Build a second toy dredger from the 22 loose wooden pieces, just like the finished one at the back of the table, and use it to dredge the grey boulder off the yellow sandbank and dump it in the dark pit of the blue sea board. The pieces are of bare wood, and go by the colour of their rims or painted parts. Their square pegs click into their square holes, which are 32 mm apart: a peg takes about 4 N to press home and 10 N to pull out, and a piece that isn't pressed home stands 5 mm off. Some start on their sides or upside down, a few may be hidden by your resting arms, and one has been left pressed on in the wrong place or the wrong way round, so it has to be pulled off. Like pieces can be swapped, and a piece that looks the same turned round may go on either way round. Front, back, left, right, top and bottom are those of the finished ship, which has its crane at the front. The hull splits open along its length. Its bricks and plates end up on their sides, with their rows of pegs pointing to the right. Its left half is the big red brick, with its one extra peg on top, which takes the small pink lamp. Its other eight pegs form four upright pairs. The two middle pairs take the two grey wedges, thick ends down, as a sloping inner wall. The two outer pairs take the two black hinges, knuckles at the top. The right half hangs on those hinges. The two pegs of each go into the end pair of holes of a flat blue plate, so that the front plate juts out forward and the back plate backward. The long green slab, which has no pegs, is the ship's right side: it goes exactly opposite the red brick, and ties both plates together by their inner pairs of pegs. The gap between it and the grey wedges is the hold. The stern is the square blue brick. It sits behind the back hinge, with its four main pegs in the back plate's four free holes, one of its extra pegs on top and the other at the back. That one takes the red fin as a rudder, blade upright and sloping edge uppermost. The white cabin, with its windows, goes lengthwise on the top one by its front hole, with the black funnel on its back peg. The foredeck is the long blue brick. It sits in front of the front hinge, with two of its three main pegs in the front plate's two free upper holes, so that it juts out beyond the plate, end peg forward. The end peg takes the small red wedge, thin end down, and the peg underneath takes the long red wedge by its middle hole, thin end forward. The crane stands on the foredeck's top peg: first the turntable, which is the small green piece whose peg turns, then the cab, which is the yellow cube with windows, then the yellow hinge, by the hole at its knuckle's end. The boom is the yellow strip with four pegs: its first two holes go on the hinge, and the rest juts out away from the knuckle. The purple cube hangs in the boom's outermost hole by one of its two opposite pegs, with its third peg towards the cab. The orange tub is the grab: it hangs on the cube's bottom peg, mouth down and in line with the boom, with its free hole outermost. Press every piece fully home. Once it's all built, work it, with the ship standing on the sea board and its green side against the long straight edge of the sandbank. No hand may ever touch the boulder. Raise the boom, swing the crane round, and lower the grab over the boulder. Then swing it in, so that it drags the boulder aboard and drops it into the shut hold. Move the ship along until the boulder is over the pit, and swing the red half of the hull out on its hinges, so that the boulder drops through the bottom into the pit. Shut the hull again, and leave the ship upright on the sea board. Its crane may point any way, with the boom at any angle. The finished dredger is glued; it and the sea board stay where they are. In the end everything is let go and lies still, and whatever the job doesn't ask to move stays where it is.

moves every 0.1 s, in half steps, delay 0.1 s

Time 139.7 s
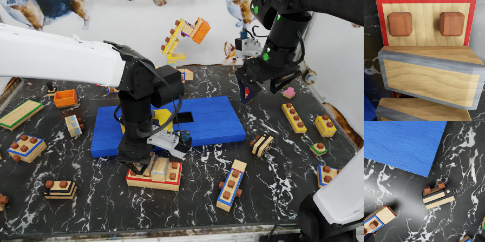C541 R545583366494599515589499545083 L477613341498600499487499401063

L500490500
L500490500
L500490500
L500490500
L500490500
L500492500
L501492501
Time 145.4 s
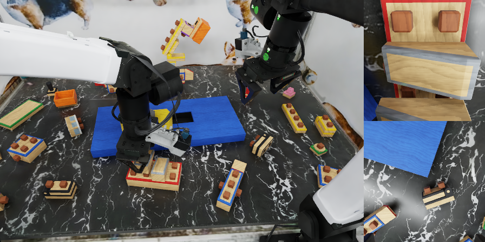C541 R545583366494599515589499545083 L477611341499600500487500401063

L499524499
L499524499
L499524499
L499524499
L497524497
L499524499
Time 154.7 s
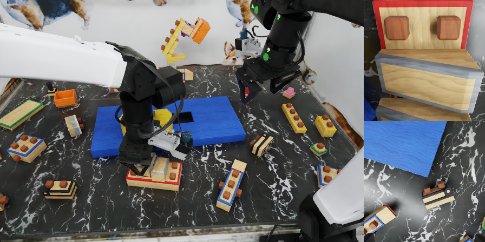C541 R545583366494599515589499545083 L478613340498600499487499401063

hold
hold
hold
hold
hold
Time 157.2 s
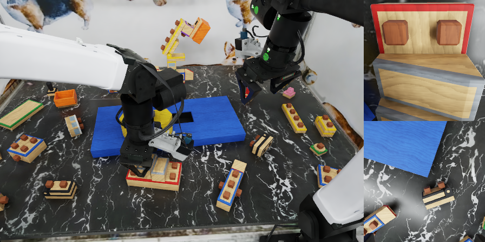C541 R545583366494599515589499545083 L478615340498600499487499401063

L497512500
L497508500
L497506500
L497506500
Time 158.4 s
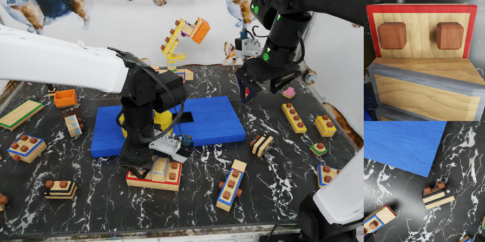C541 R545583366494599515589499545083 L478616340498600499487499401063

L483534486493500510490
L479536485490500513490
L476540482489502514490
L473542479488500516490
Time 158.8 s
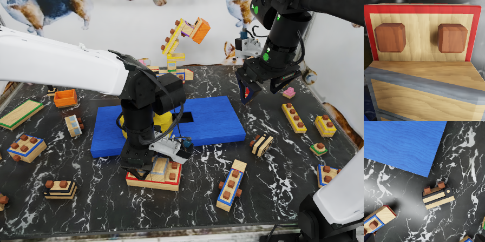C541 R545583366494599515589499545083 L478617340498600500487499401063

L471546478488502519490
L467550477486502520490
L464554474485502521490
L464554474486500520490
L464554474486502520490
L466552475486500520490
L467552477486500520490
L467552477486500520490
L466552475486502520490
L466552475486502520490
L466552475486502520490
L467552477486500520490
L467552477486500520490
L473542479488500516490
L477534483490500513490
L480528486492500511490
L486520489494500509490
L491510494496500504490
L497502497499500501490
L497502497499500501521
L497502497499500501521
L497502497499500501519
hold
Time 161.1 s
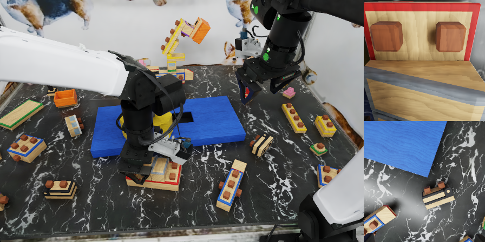C541 R545583366494599515589499545083 L478617340498600499487499401083

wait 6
R527514495504490510500 L500482500
R551528491507480521500 L500464500
R548526491507480521500 L501462501
R532530495517472522500 L503454503
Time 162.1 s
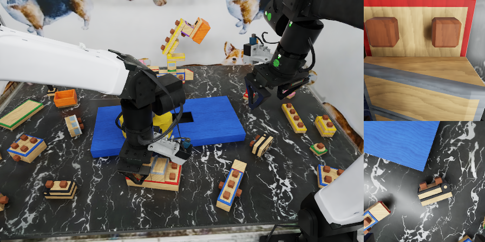C541 R554588364488598514589504546083 L478615340497600498487498401083

R518540501526464525500 L501450501
R518546495526466525500 L500450500
R524548498533468523500 L501434501
R516546504537466522500 L500424500
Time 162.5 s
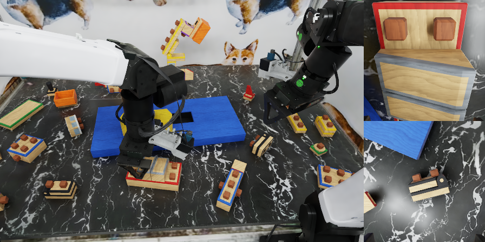C541 R560597359476595519583510556083 L478610340496600498487497401083

R513544504539468521500 L501420501
R504536510538470515506 L497426500
R497526514536474512506 L491440494
R495520514531478508500 L490448493
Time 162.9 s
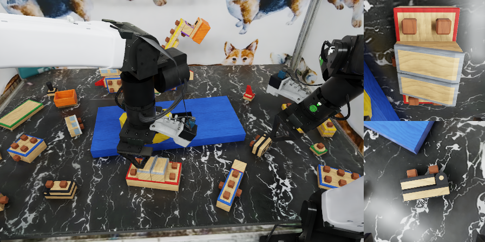C541 R563606357468591527576508564089 L479602340496600498487497401083

R496514516527482507500 L491454494
R496512513524486507500 L494456497
R496510510521488507500 L497458497
R494508509519490507500 L497460497
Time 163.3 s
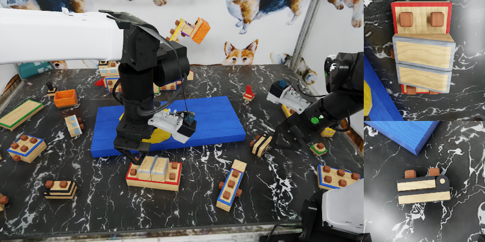C541 R563609357466588532573504568089 L479599340495600497487496401083

R494506509517492505500 L499460499504500496500
R496508507516492507500 L497462500504500496500
R494504506514492505500 L497464500504500496500
R494500506511494505500 L497468500504500496500
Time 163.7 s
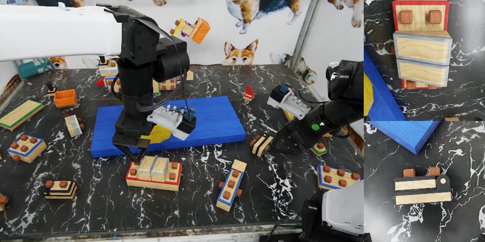C541 R564611357464587535572502569089 L478597340495600497487496401083

R492496509510494504500 L497472500504500496500
R493494507509496506500 L499474501506500494500
R492496506507496504500 L501476501506500494500
R492496503506496506500 L501476501506500494500
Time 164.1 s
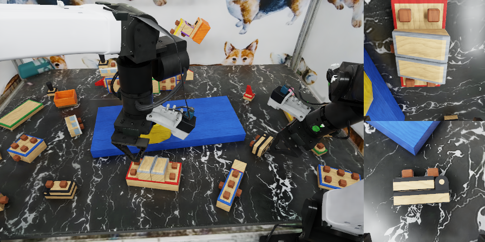C541 R564611357464586536571501570089 L478596339495600496487496401083

R492496503506496506500 L501474501506500494500
R492496503506496506500 L500474503506500494500
R492496503506496506500 L500476503506500494500
R492496503506496506500 L500476503506500494500
R492496503506498506500 L500476503506500494500
R493496502506498506500 L500476503506500494500
R493496502506498506500 L500476503506500494500
R492496503506498506500 L501476501506500494500
R492498503506498506500 L501480501504500496500
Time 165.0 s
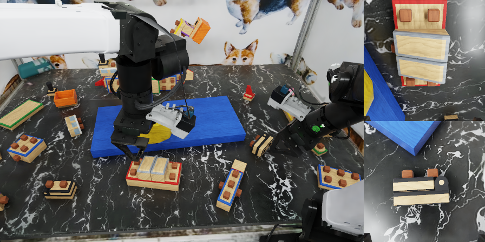C541 R564611357464586536571500570089 L478594340497600498487498401083

R492498503506498506500 L501488501
R492496503504498507500
R493496504506498506500
R493496504506498506500
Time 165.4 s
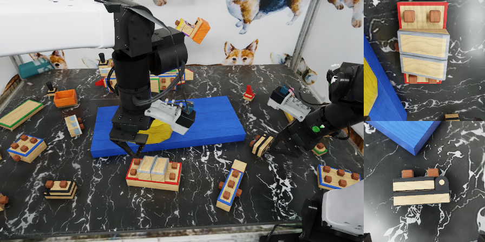C541 R564611357464586536571500570089 L478593340498600499487498401083

R493496504504498504500
R492496503503498506500
R492496503503498506500
R492496503503498506500
R492496503503498506500
R492496503503498506500
R494496503504498504500
R496496501
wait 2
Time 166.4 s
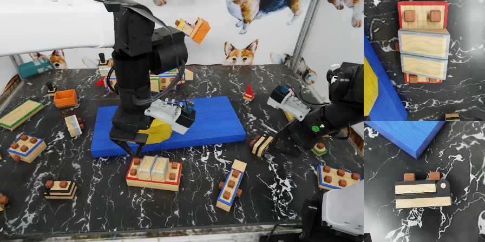C541 R563611358462585537571501571089 L478593340497600499487498401083

hold
hold
hold
hold
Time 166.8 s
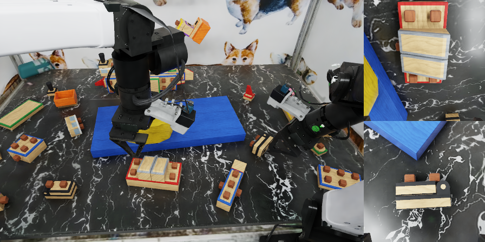C541 R563610358462585537571500571089 L478593340497600499487498401083

hold
hold
R492516509500498500500
R485530516500496500500
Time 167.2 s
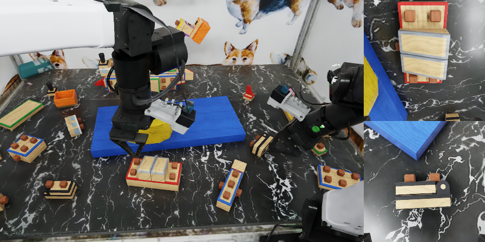C541 R563611358462584538570500571089 L478593340497600499487499401083

R479542522
R478546526499496501500
R488532524
R493526524
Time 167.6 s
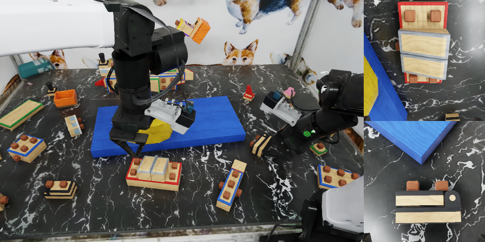C541 R560617360460584536568501574089 L478593340497600499487499401083

R493522521
R489526517
R490526513
R495522511
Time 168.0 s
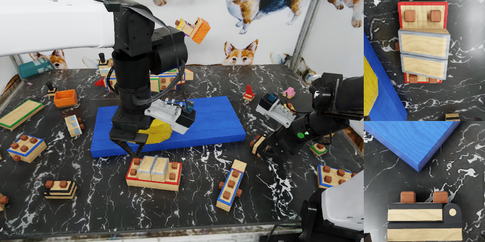C541 R558620362459583537567500574089 L478593340497600499487499401083

R497522511497504497500
R497522511496504496500
R497522509496504496500
R499518507496504496500
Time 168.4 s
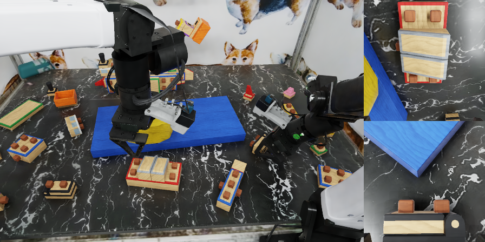C541 R557622364458583537567500574089 L478593340497600499487499401083

R501516504496504496500
R503514503496504496500
R503514500494504494500
R503514500494504494500
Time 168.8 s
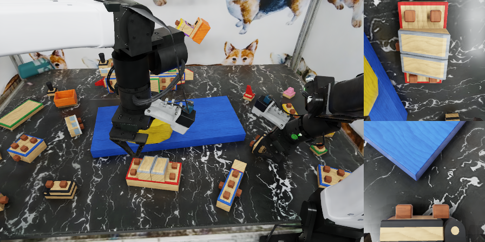C541 R557622364458583538567500574089 L478593340497600499487499401083

R503512500494504494500
R504512499494504494500
R504512499493504496500
R503512497493504496500
R504512499494504494500
R504512499494504494500
R503512497496502496500
R503512497494502497500
R501512499494502497500
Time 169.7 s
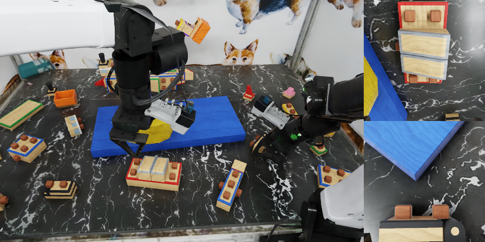C541 R557623364459583538568500574089 L478593340497600499487498401083

R503510500496502496500
R503510500496502496500
R503510500496502496500
R503510500496502496500
R503510500496502496500
R503508500496502496500
R503506500
hold
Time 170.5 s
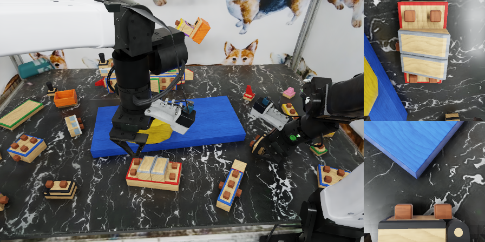C541 R557624364460584537568500574089 L478593340497600499487498401083

hold
hold
hold
R501500501500502500460
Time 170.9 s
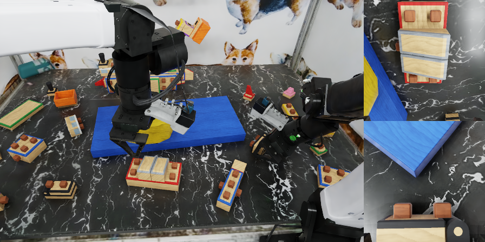C541 R557624364461584536568500573089 L478593340497600499487498401083

R500498503500502500460
R500498503500500500460
R499498501500500500460
R499498501500500500460
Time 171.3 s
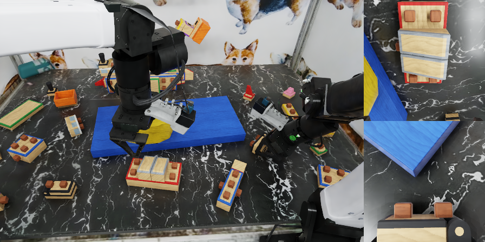C541 R557624364461585536568500573064 L478593340497600499487498401083

R499498501500500500460
hold
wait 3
L509480508493502487500
L517458517485506478500
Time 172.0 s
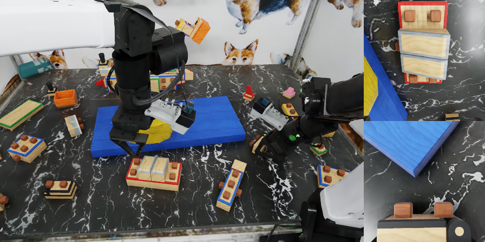C541 R557624364461585536569500573064 L479592341499600498487498401083

R501486501 L526452522481510465495
R501474501 L527458521477514458495
R501454501 L529470514477518455494
R501436504 L536472515479522452500
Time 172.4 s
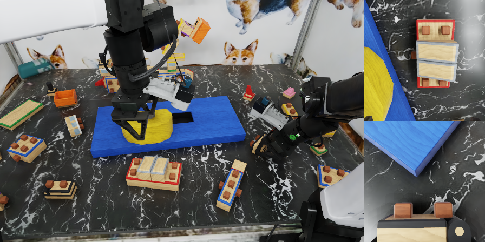C541 R557623364461585535569502573064 L482586346515598492485494401078

R489420509509496503490 L538474515485522452500
R478414509513492507490 L541472518489520454500
R468412508513490510490 L540472519494518455500
R452412507519486515490 L541470526498516453500
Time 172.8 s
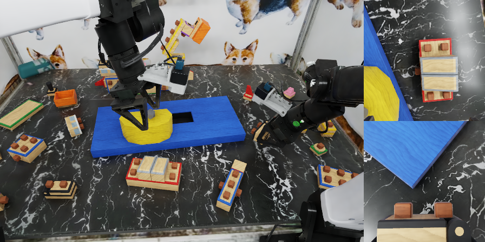C541 R555609367460582540566496575064 L485583350534593483477491403076

R439412508524482521490 L539468529499516452500
R439424505523482522490 L536470529502514455500
R434424505526478525490 L537466533505516452500
R429420507530476526490 L540464536508516449500
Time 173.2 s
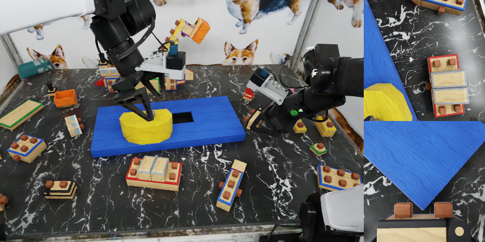C541 R546601367450575543559493580064 L488580355549585482472495404076

R439428508530478524490 L537468530506514456500
R436424505534476525490 L539466535510514452500
R431426500536474526490 L542464537513516449500
R443440498529478522490 L534468531511514457500
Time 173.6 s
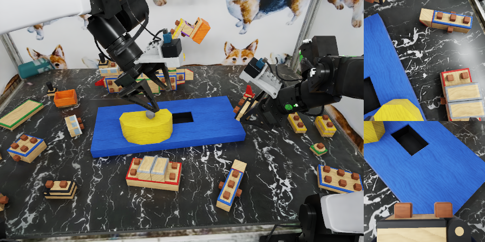C541 R538593367440565546552488585064 L492577360561577483469503405076

R440448490529476525490 L536476529512514456500
R446458487526476525490 L539480526512514456500
R446462484524476524490 L537480525512512459500
R456468485523478519490 L541486518511510463500
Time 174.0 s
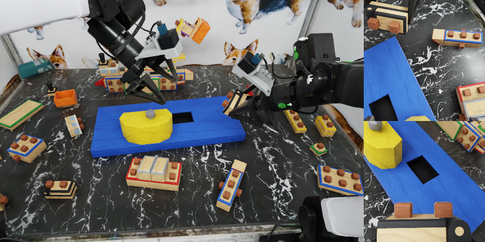C541 R530588365430555545544483588064 L495576363572567483467512406076

R466476489522482518490 L544492509509510470500
R473486488519484515490 L542498502507508476500
R477488489517486514490 L540494499505508477500
R479484490516488512490 L537496497502506480500
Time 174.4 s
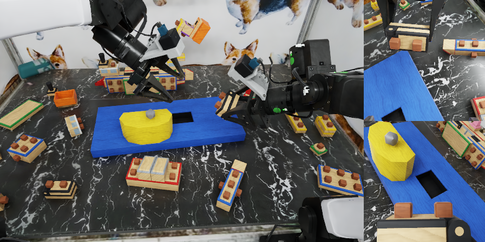C541 R526589363424548543539480590064 L500576365578561485467519408076

R480482492516488510490 L534496494501506482500
R481484490514490511490 L530496495503506483500
R483486492514490511490 L530496495503506483500
R484488490513490510490 L528494494501506484500
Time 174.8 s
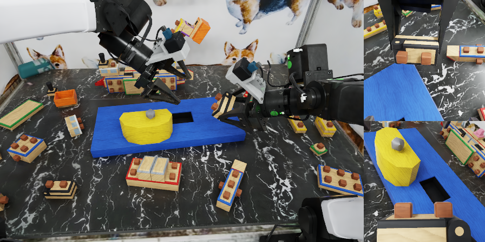C541 R524589362421545542536478591064 L503577366580559485467522408076

R487484493511492508490 L523494494500506486500
R490484496510494507490 L517492494500506489500
R493486496509496506490 L513494493500504489500
R496486496507496507490 L510496493498504490500
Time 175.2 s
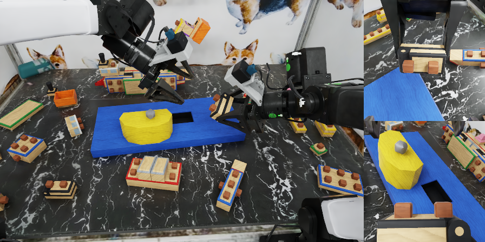C541 R523589362421544542535477591064 L504577366581557485467523408076

R496486496507496507490 L511496491498504490500
R497488494506496506490 L511490491498506490500
R497488494506496506490 L510492490498506490500
R497488494506496506490 L510492490498506490500
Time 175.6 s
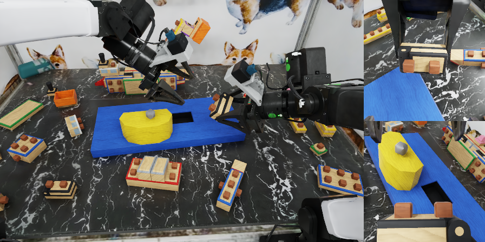C541 R523589362420543542535477591064 L504578366581557485467523408076

R497488494506496506490 L508492491500506492500
R497488494506496506490 L508492491500506492500
R499488496506496506490 L508492491500506492500
R497490497506496506490 L508492491500506492500
R499492499 L508492491500506492500
R500496500 L508494491500504492500
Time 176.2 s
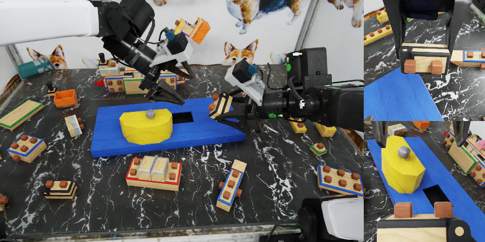C541 R522587362418541541533476591064 L505577365582556484467523408076

L507496493500504494500
L504496496
L501492499
L501492499
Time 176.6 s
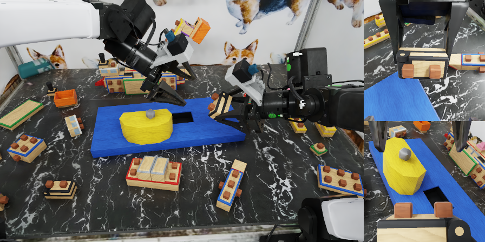C541 R522587361418540541533476591064 L505577365582555483466523409076

L500492500
L500494500
L501494501
L501494501
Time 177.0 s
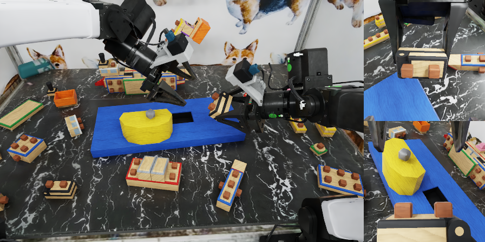C541 R522587362418540541533475591064 L505577365582555483466523409076

L501494501
L501494501
L501494501
L524502495503502497500
L542508494504504499500
L554516491
L545520496
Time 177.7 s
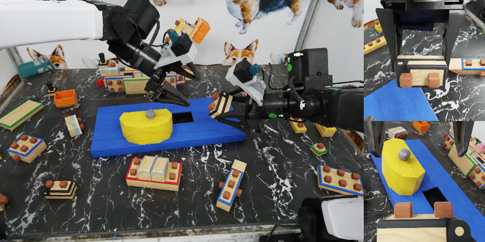C541 R522587362418540541533475591064 L510578362582554480463524410076

L535518506
L527514512504494501500
L523514514506494503500
L519518512504494504500
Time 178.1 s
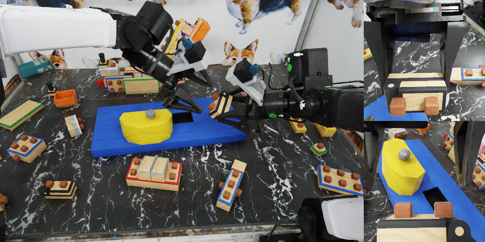C541 R522587362418540541533475591064 L515580361583552479462525411076

L516518512503494506500
L514518511503492506500
L514518511503492506500
L513516512503492503500
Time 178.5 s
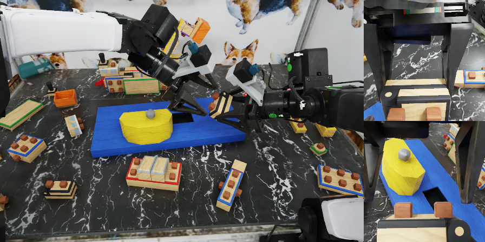C541 R522587362418540541533475591064 L518581360583553480462525411076

L509516511501492504500
L504520513501492504500
L502522513500494506500
L500522511500494508500
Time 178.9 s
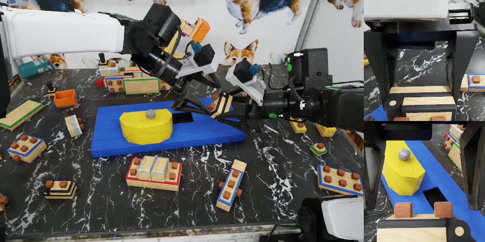C541 R522587362418540541533475591064 L519581361583552480463526411076

L499520510500494508500
L499516510502494507500
L497512509500494506500
L497512509500494506500
